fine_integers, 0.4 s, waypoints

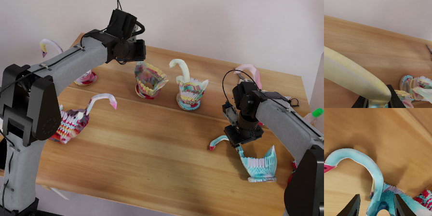R 371 -273 79, 8 -23 -97, 50 -83 23, 51. L 590 139 183, 71 -25 -66, 0 -94 35, 27. Camera -3 -1 715, 57 2 -82, 18 -98 10
37127,-27282,7937,27966,7665,193,5077,58972,13861,18325,25888,1912,10693,2733

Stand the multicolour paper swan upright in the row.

37134,-27288,7930,27965,7660,198,5192,60886,13775,13314,26019,4414,9171,2626
